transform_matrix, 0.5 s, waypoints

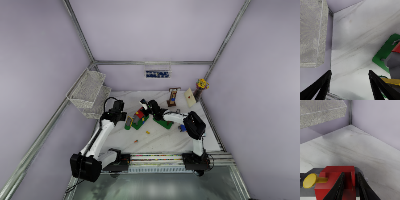R 384 120 145, 53 68 -50, 79 -62 -1, 27. L 289 313 202, 56 29 -78, 0 -94 -35, 85. Camera -125 63 892, 63 -2 -77, -1 -100 1
right matrix: 0.312 0.786 0.534 0.384 0.388 -0.619 0.683 0.120 0.867 -0.005 -0.498 0.145; gripper: 0.027
left matrix: 0.830 -0.002 0.558 0.289 -0.195 -0.938 0.286 0.313 0.523 -0.347 -0.779 0.202; gripper: 0.085

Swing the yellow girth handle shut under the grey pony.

right matrix: 0.308 0.783 0.540 0.353 0.384 -0.622 0.682 0.093 0.870 -0.003 -0.492 0.171; gripper: 0.028
left matrix: 0.829 -0.002 0.559 0.289 -0.195 -0.938 0.286 0.313 0.524 -0.346 -0.778 0.202
